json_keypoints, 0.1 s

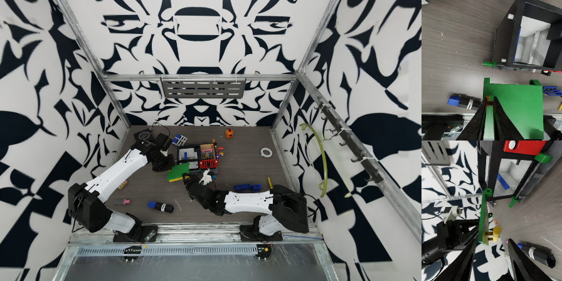R 209 62 180, 72 58 -37, -32 -20 -93, 52. L 272 156 179, 22 -13 -97, 17 -97 17, 14. Camera -129 -46 891, 63 -2 -77, -1 -100 1
{"right": {"points": [122.1, -8.1, 224.6, 219.9, 69.2, 213.2, 197.2, 54.9, 146.7]}, "left": {"points": [245.8, 171.4, 295.2, 274.7, 139.5, 181.9, 268.9, 172.4, 176.2]}}

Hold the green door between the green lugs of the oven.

{"right": {"points": [126.3, -5.8, 224.7, 223.2, 73.0, 215.5, 201.6, 58.9, 148.3]}, "left": {"points": [245.9, 171.5, 295.2, 273.4, 146.3, 180.7, 270.0, 165.7, 177.4]}}
